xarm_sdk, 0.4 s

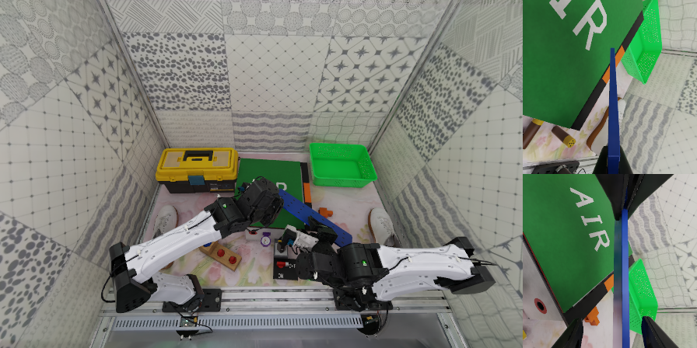R 158 -83 271, 90 18 -41, 44 -40 80, 49. L 233 2 285, 55 -57 -61, 44 -43 79, 5. Camera -132 80 886, 63 -2 -77, -1 -100 2
right.set_servo_cartesian([157.7, -82.7, 270.9, 116.7, -25.7, 88.9])
right.set_gripper_position(460)
left.set_servo_cartesian([233.2, 1.7, 285.4, 127.6, 0.5, 44.8])
left.set_gripper_position(47)

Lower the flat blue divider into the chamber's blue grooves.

right.set_servo_cartesian([166.7, -82.9, 271.5, 117.0, -27.7, 88.1])
right.set_gripper_position(464)
left.set_gripper_position(0)
